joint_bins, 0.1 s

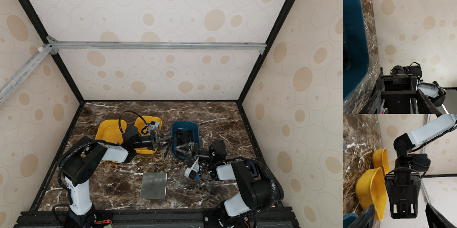R joints 12 88 18 67 -69 -92, 248 -92 162, 15 99 -1, 3 1 100, 71. L joints -33 111 48 63 51 -90, 319 -53 167, 11 -99 0, 1 0 100, 49. Camera -116 -44 866, 65 -2 -76, -2 -100 2

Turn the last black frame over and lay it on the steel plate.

134 131 130 130 133 129 197 128 128 128 128 128 128 122
